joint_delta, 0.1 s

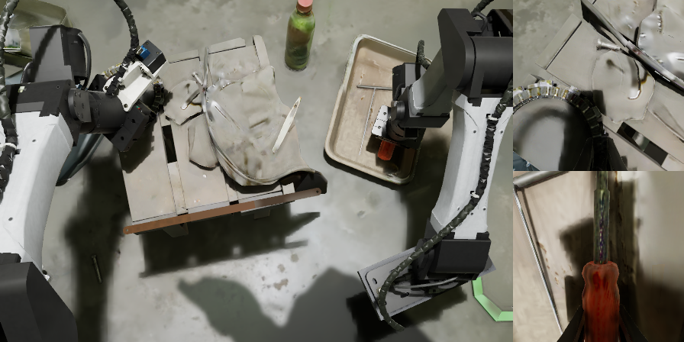R joints -23 142 47 15 6 21, 279 -399 42, 12 -16 -98, -70 -71 3, 30. L joints -17 109 84 -46 24 44, 391 71 346, 17 -47 -87, -91 -41 5, 15. Camera 61 18 1054, 24 -10 -97, -38 -92 0

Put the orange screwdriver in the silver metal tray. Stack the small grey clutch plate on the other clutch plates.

R499525509540496510470 L500500500500500500485
